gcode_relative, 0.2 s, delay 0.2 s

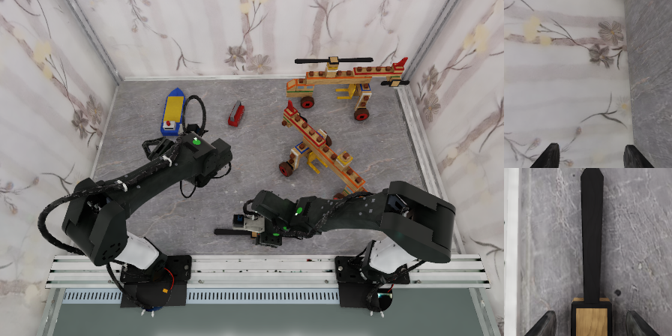R 104 18 22, 2 50 -86, 100 -3 1, 57. L 270 293 228, 53 81 -25, -5 -27 -96, 49. Camera -127 9 879, 47 2 -88, 1 -100 -2

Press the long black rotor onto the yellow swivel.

T1 G91 G1 X0.0 Y0.0 Z0.0 A0.0 B0.0 C0.0 S57.0
T2 G91 G1 X0.0 Y0.0 Z0.0 A0.0 B0.0 C0.0 S49.2
